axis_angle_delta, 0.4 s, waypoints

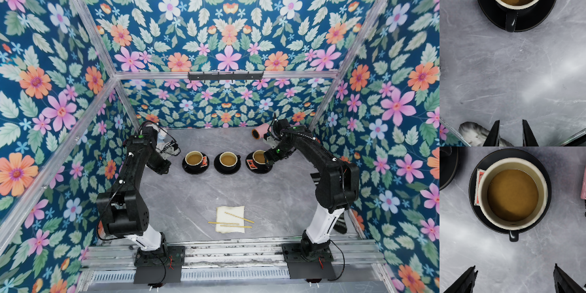R 388 -217 143, 19 9 -98, 45 -90 0, 80. L 317 308 173, 16 -12 -98, -61 -79 0, 21. Camera -126 67 876, 64 -2 -77, -2 -100 0

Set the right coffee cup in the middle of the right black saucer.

right position: -0.2 0.0 -0.5; rotation: -0.53 0.85 0.00 1.0; gripper: 8.0
left position: 0.0 0.0 0.0; rotation: -0.35 -0.89 -0.30 0.1; gripper: 2.2
